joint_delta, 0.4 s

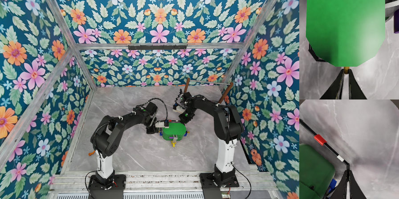R joints 17 117 84 -55 -11 -26, 359 -166 37, -4 18 -98, 67 -73 -16, 5. L joints -35 108 72 -38 24 54, 283 19 60, -4 -47 -88, -100 6 2, 11. Camera -114 71 888, 63 0 -78, -2 -100 -1

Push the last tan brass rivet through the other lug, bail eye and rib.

R500500500500499499495 L499499500500494495515
